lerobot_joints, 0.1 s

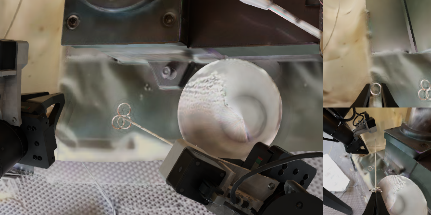R joints 41 59 7 33 -17 -7, 191 13 123, 47 82 -32, 87 -50 0, 2. L joints 8 67 18 -4 9 13, 265 246 33, 60 -7 -80, -14 -99 -2, 18. Camera 151 -200 722, 14 39 -91, 6 -92 -39
{"right_j1.pos": 41.4, "right_j2.pos": 59.2, "right_j3.pos": 7.4, "right_j4.pos": 32.7, "right_j5.pos": -17.1, "right_j6.pos": -6.6, "right_grip.pos": 2, "left_j1.pos": 7.9, "left_j2.pos": 67.1, "left_j3.pos": 17.9, "left_j4.pos": -3.8, "left_j5.pos": 9.4, "left_j6.pos": 12.9, "left_grip.pos": 19}

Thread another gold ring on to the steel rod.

{"right_j1.pos": 41.4, "right_j2.pos": 59.2, "right_j3.pos": 7.4, "right_j4.pos": 32.7, "right_j5.pos": -17.1, "right_j6.pos": -6.6, "right_grip.pos": 0, "left_j1.pos": 7.9, "left_j2.pos": 66.3, "left_j3.pos": 17.9, "left_j4.pos": -5.0, "left_j5.pos": 10.5, "left_j6.pos": 11.6, "left_grip.pos": 18}
